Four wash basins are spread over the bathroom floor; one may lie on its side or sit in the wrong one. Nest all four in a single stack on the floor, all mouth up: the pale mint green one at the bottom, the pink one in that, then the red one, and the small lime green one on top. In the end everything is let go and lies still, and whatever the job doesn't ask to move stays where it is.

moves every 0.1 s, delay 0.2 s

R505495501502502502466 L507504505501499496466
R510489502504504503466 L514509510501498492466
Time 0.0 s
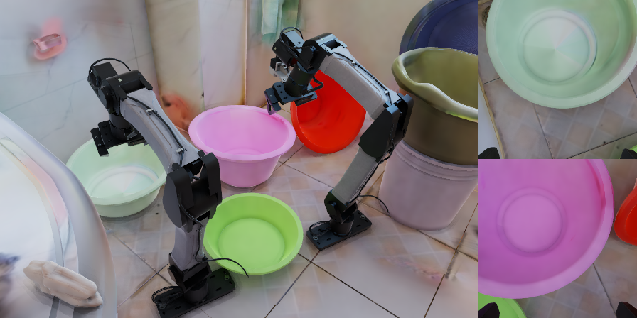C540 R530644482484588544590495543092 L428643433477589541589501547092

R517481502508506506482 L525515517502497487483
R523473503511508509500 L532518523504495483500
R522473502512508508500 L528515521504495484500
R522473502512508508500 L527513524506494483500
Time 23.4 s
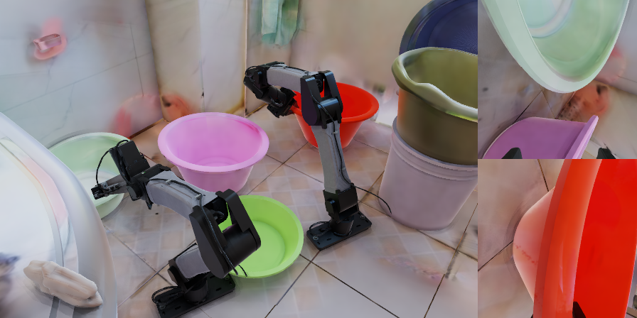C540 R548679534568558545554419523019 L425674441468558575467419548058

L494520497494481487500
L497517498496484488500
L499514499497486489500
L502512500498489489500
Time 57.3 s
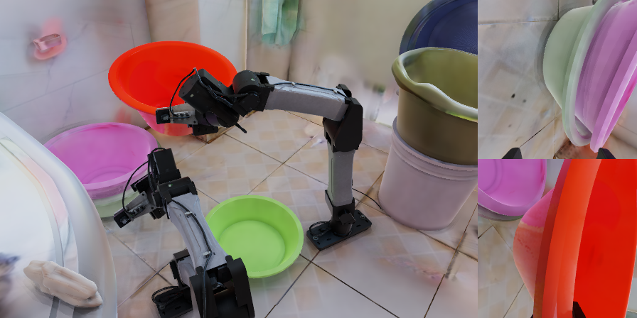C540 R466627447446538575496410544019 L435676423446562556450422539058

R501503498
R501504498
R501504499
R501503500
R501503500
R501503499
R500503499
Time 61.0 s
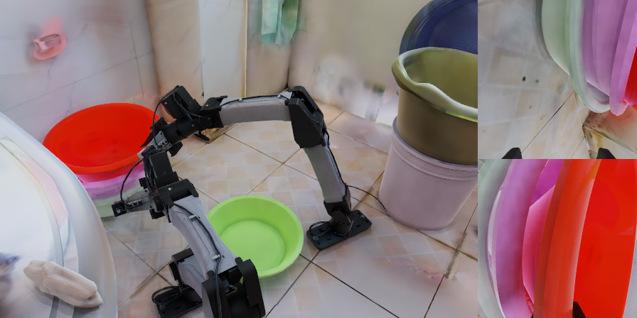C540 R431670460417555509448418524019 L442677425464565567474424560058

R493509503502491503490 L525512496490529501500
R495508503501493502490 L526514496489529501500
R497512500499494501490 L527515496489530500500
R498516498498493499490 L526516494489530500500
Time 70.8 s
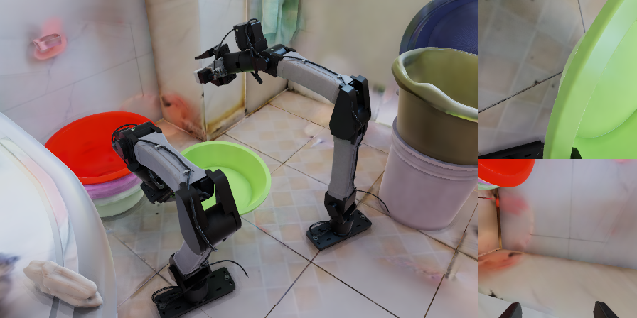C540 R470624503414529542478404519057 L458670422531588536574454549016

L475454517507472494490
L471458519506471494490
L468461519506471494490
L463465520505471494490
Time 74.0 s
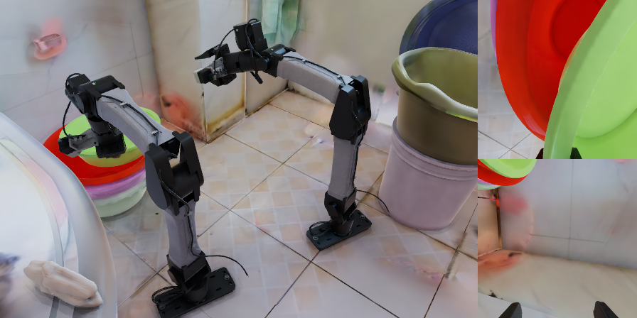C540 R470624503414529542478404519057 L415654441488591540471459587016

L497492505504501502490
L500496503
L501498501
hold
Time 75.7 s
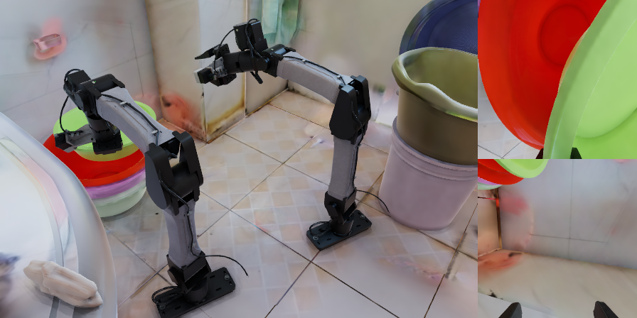C540 R470624503414529542478404519057 L413652443485589543472454584016

L493539500493483500490
L492535498493483501490
L492525498495486502490
L493519498496489503490
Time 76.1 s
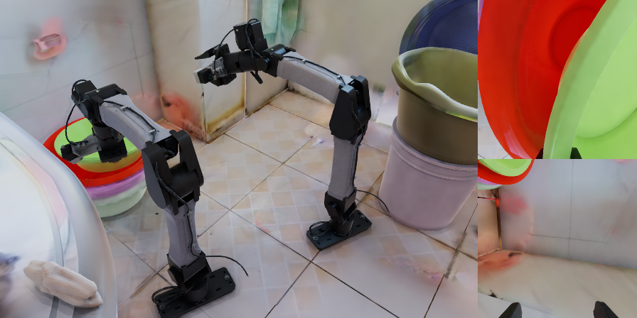C540 R470624503414529542478404519057 L413663444484592536460461583016

L495515497496492503490
L497514495496494502490
L498512494495496502490
L499513492495497501490
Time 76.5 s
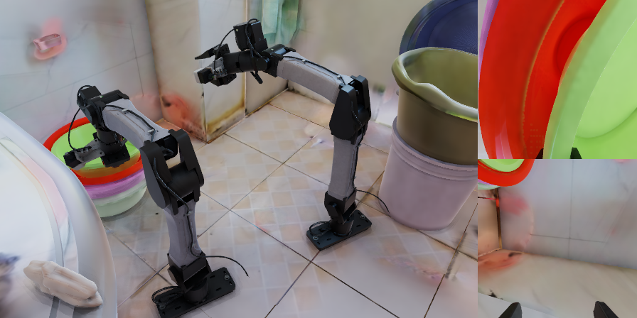C540 R470624503414529542478404519057 L412666445481592534454461580016

L500512490493497501516
L501511489492497500516
L503507487492497500524
L505503485492498499511
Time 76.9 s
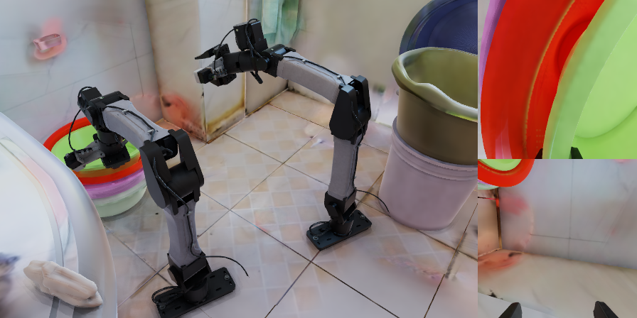C540 R470624503414529542478404519057 L411667445480592533454461580030

L508490482492498499515
L512478478492498498511
L520470475492499499506
L528469472492499499500
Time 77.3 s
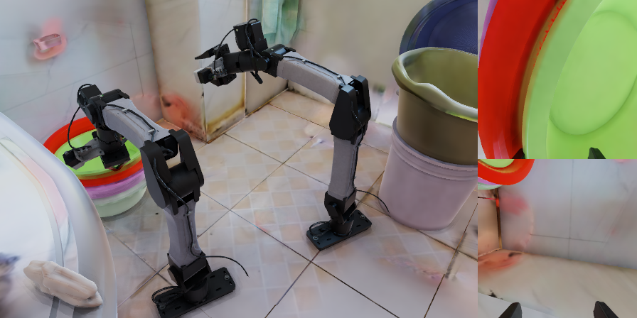C540 R470624503414529542478404519057 L411661445478591535454459579050

L540481466494502500500
L548490462497503502500
L545500461497503502500
L542511463499504503500
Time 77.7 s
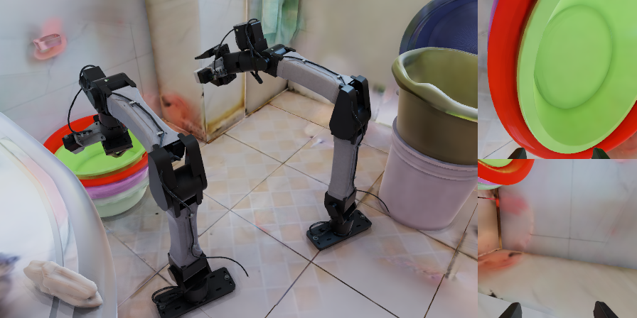C540 R470624503414529542478404519057 L419649442475587541460452578051

L535520469499504503500
L530524475499504503500
L521517483501503504500
L515514488501502504500
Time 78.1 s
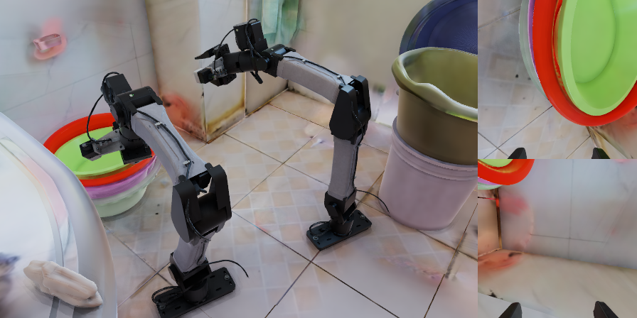C540 R470624503414529542478404519057 L432649432474584548467445577051

L511515489500502504500
L510516490499501503500
L508515490498501502500
L506515491498500502500
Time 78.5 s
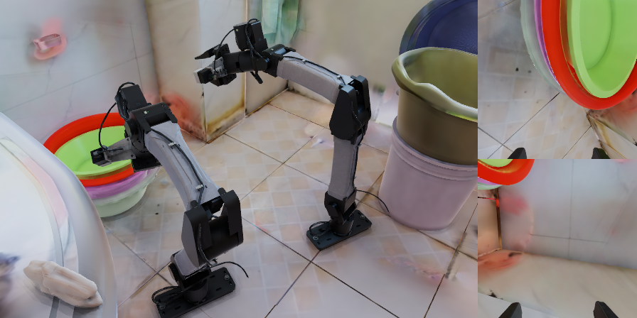C540 R470624503414529542478404519057 L438649430472579555473439574051

L505516491497500502500
L506517491497500502500
L506516490497500502500
L503515491496499501500
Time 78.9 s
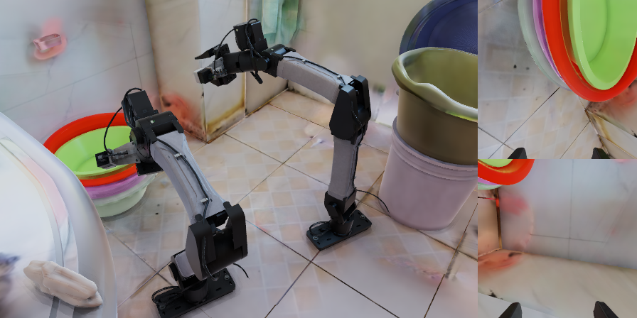C540 R470624503414529542478404519057 L440649429472576559477436573051

L500515492495498501500
L498515494495497500500
L497516494494497500500
L497516494494497500500
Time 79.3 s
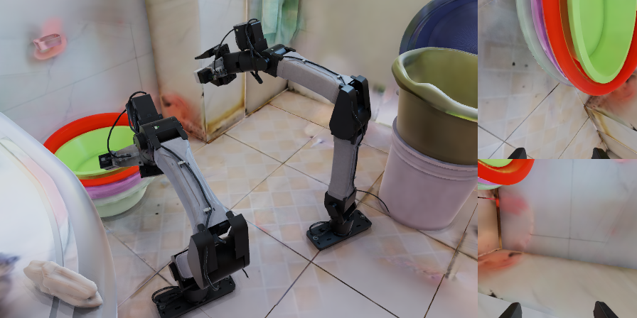C540 R470624503414529542478404519057 L442649428472575560479434572051

L497516494494497500500
L498513494495498500500
L498507495497498500500
L499504496
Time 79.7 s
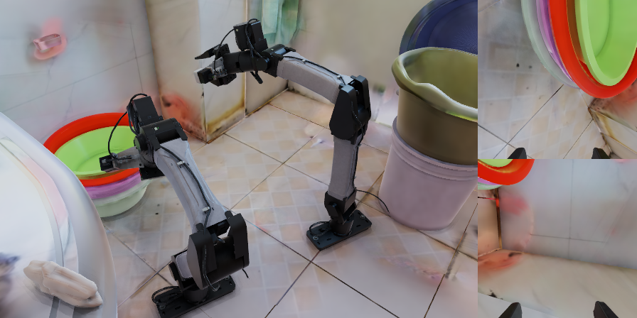C540 R470624503414529542478404519057 L442652428472577558478436574051

L500502497
L500502498
L501502499
L501502499
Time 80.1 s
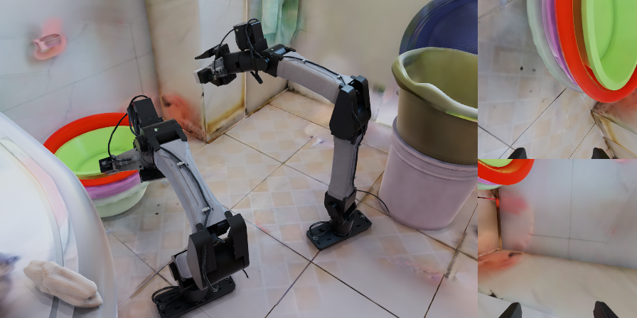C540 R470624503414529542478404519057 L441653427470577557477437574051

hold
hold
hold
hold
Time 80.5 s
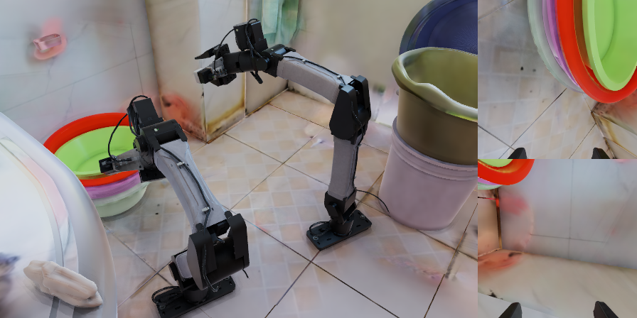C540 R470624503414529542478404519057 L441653427470577556477437574051

hold
hold
hold
hold
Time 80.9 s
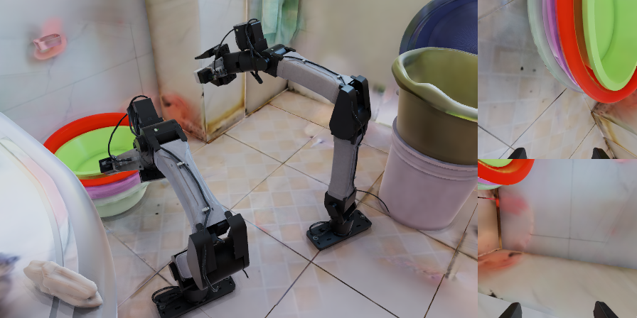C540 R470624503414529542478404519057 L441653427470577556477437574051

hold
hold
hold
hold
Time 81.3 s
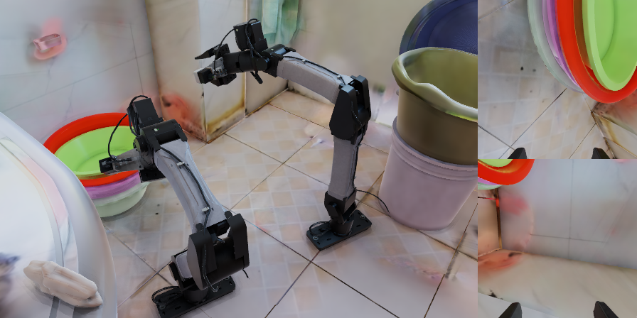C540 R470624503414529542478404519057 L441653427470577556477437574051

done
